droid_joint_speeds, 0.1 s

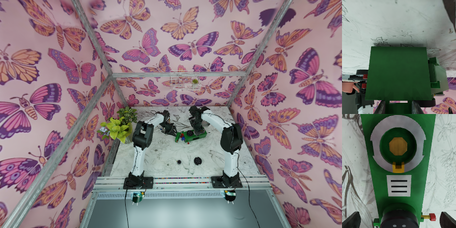R joints 26 118 102 -73 0 102, 358 -127 111, 1 1 -100, -97 -25 -1, 91. L joints -22 126 96 -60 46 -89, 343 36 79, -27 -67 -70, 92 -38 1, 29. Camera -114 77 889, 65 0 -76, -1 -100 0

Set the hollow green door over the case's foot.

[0.00, 0.00, 0.00, 0.00, 0.00, 0.00, 0.00, 0.01, 0.01, 0.00, 0.00, 0.00, 0.01, 1.00]
